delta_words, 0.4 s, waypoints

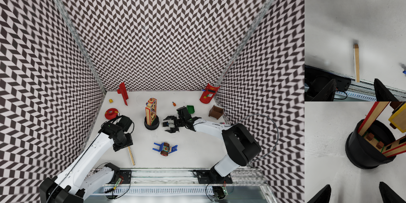R 96 731 359, -71 67 20, -11 -38 92, 76. L -174 674 197, 2 100 3, 92 -3 38, 60. Camera 797, -1 78 63, 100 1 0

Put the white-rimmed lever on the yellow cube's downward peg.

R right 0 cw 1 open 1 L left 7 down 36 near 13 tipnear 3 ccw 2 tipleft 1 close 1
